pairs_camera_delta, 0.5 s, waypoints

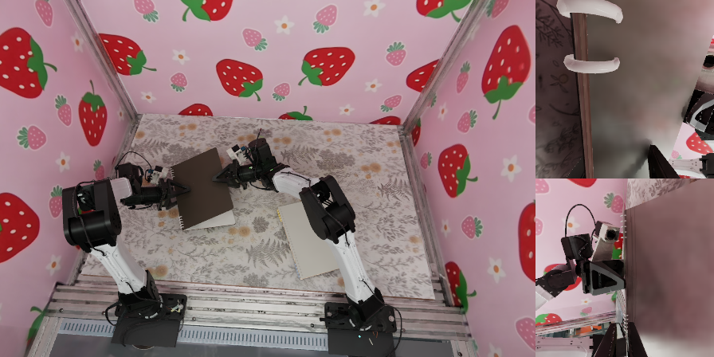R -169 3 1013, -96 20 21, 27 46 85, 11. L -284 51 1036, 85 -3 53, 40 -62 -67, 42. Camera 972, 0 -53 -85

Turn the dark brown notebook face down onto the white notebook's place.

R: position x=+4 y=+10 z=+27 rotation rx=+3.8 ry=+8.5 rz=-2.9 grip=+27 | L: position x=+5 y=+2 z=-5 rotation rx=-0.1 ry=+0.2 rz=+0.3 grip=-38
